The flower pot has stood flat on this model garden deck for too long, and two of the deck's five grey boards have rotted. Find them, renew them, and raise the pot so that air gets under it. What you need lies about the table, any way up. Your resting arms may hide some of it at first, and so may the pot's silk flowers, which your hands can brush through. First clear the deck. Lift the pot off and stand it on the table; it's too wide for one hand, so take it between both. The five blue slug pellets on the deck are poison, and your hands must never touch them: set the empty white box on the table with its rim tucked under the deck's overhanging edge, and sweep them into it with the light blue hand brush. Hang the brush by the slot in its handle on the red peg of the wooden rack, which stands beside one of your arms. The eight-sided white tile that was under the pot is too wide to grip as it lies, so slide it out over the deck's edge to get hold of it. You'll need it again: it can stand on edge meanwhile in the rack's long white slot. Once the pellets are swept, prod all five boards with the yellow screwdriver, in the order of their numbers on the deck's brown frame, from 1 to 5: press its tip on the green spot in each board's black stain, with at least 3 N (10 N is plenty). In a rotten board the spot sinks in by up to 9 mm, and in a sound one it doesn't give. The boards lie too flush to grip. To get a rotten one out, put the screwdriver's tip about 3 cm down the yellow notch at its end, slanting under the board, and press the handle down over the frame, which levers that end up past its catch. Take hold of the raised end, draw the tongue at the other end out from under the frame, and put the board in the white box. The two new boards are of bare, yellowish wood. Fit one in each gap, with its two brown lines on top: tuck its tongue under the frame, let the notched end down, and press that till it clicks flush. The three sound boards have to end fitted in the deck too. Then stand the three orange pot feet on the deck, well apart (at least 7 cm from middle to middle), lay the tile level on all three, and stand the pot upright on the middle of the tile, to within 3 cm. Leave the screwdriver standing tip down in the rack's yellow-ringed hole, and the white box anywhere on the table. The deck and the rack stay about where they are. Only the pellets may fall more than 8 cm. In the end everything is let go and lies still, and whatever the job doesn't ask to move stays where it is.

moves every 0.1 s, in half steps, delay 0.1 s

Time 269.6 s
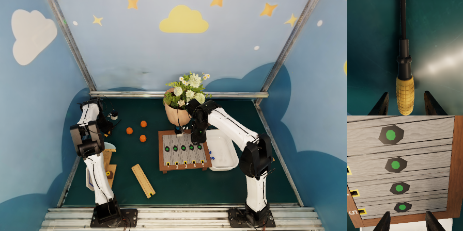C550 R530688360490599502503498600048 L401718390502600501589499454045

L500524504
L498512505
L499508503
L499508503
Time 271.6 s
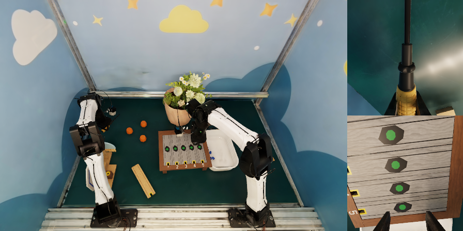C550 R530688360490599502503498600048 L401709392501600503590500456019

L503482496
L503482501
L500482504
L499484507
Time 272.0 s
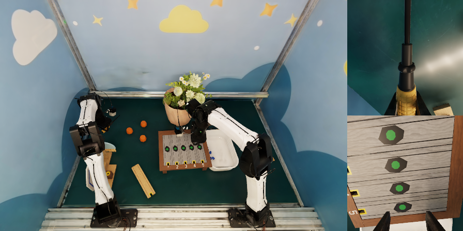C550 R530688360490599502503498600048 L401709390502600501590499456019

L500488504
L500490504
L499492503
L499492503
L499492503
L499492503
L499492503
L499492503
L499494503
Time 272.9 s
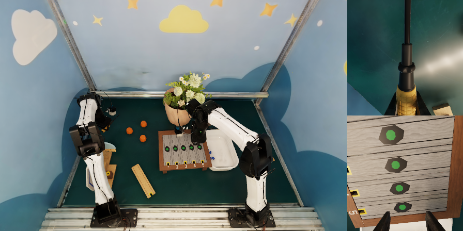C550 R530688360490599502503498600048 L401708391502600501590499456019

L499494503
hold
hold
hold
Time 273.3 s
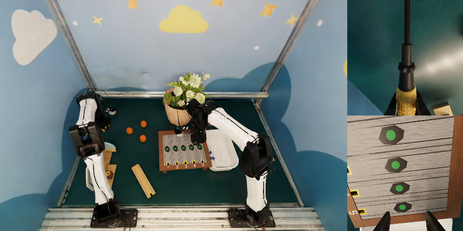C550 R530688360490599502503498600048 L401707391502600503590500456019

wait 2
L518494496500518500490
L534486493500534500490
L550482490498548501490
L559486485497556499490
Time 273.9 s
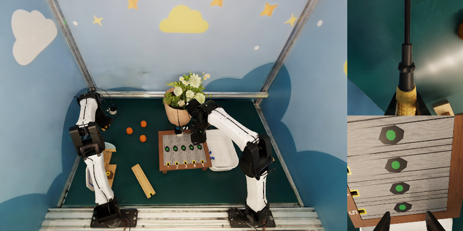C550 R530688360490599502503498600048 L403705392501600504587501450019

L561498478495560498490
L557510471491560500490
L553514471493560499490
L552514474496562500490
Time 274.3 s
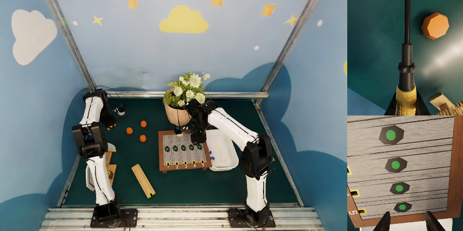C550 R530688360490599502503498600048 L413702390502600503570501429019

L551516476497562499490
L551516476497562499490
L550518475497562499490
L551522472497562499490
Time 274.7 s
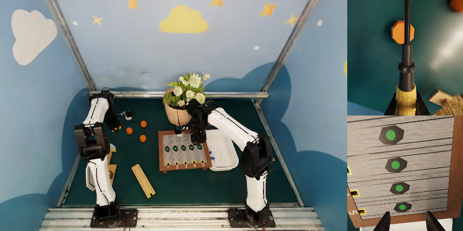C550 R530688360490599502503498600048 L421702386502600502547500412019

L549524468497562499490
L549524468497562499490
L547528467497562499490
L547530467499562498490
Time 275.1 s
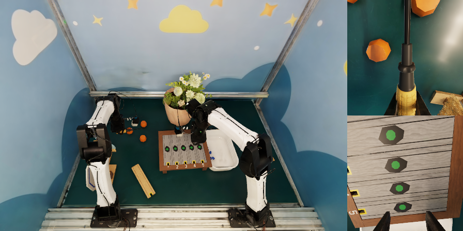C550 R530688360490599502503498600048 L429703382503600501520500402019

L545534464497562499490
L544538462497562499490
L542544463499560498490
L540548462497558499490
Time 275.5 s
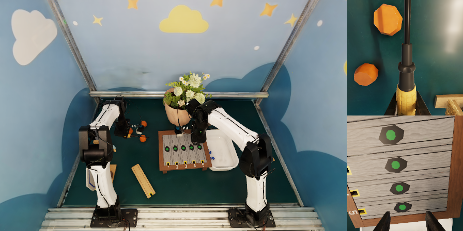C550 R530688360490599502503498600048 L436706377503600500492500400019

L527540472497542499490
L518544483499532498490
L509546487499522498490
L508550483496518497490
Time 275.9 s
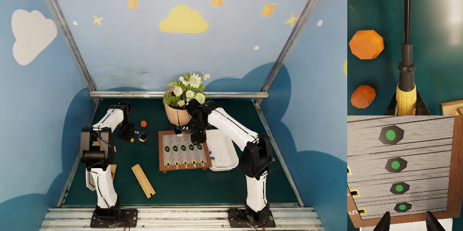C550 R530688360490599502503498600048 L441710374503600500474501404019

L508546485495514498490
L507544488495510498490
L507544488495508498490
L506546484493506499490
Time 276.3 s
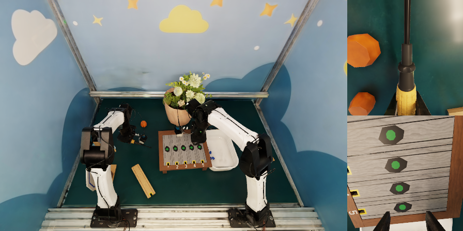C550 R530688360490599502503498600048 L441713374503600502469502405019

L505550482490506498490
L506550480490506498490
L506550480488506499490
L504548476487506500490
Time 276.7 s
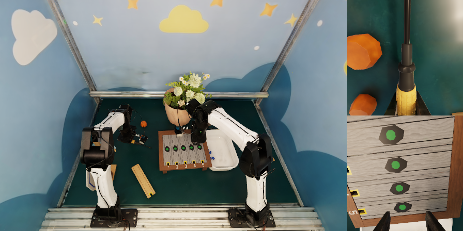C550 R530688360490599502503498600048 L441715375503600504468505405019

L505542478487506500490
L504542476487504500490
L504542476487504500490
L504542476487504500490
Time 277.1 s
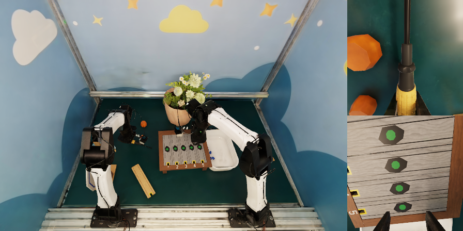C550 R530688360490599502503498600048 L441715375503600504468505405019

L504538476487504500490
L503526483490504498490
L501510493
hold
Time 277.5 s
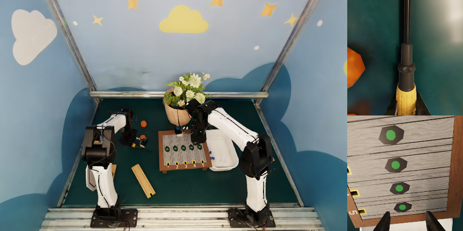C550 R530688360490599502503498600048 L442721372503600498466499406019

hold
hold
hold
L497498499500498500529
L497498499500498500528
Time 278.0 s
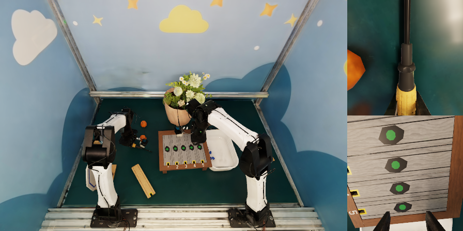C550 R530688360490599502503498600048 L442721372504600498465500406021

L500498500500498500522
hold
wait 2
L500474500
L500450500
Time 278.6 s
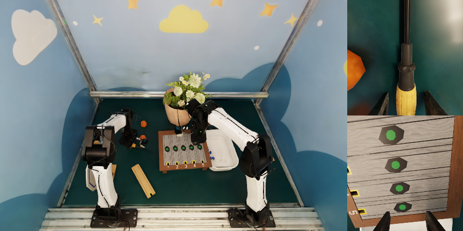C550 R530688360490599502503498600048 L442721372504600498465500406045

L498424501
L498406505
L499420503504458503500
L501442497501416502500
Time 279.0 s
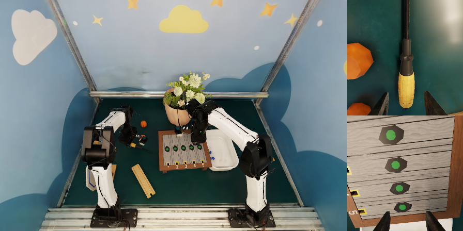C550 R530688360490599502503498600048 L442714372504600497467499406045

L499466494497382504500
L499476498497364504500
L499478503497356504500
L498478505500352504500
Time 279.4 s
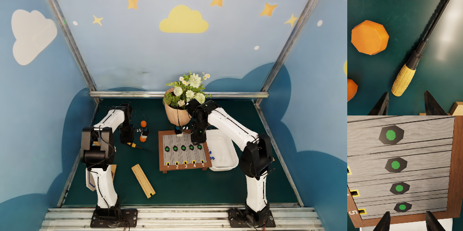C550 R530688360490599502503498600048 L442711371504600496517495402045

L499478507500350504500
L500478509500348504500
L498478510502348504500
L499478512503346505500
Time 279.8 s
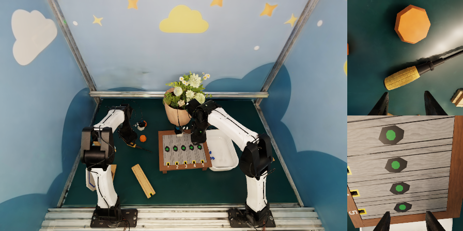C550 R530688360490599502503498600048 L441711370504600495571494430045

L499478512503346505500
L499478512501346506500
L497478512501346506500
L497478512502348508500
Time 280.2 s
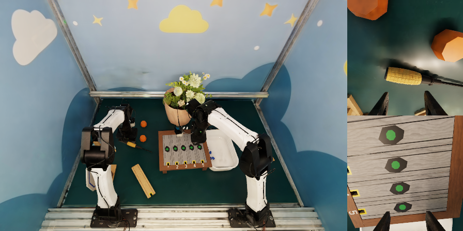C550 R530688360490599502503498600048 L442711369505600494600496504045

L495476513496376502500
L493474512493404494500
L492474515490426489500
L489484510484436485500
